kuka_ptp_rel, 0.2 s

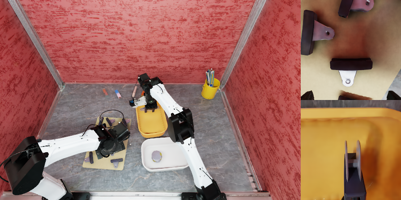R joints 28 149 147 -77 4 -71, 481 -63 79, 20 2 -98, 97 15 21, 7. L joints -48 90 55 -49 -16 -71, 222 132 69, 28 12 -95, 40 -92 0, 79. Camera -128 -62 888, 63 0 -77, 0 -100 0

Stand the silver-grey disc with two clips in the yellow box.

R: PTP_REL {A1 -0.02, A2 0.57, A3 -0.19, A4 0.24, A5 0.38, A6 -0.08}
R: GRIP(0.0)
L: GRIP(79.5)
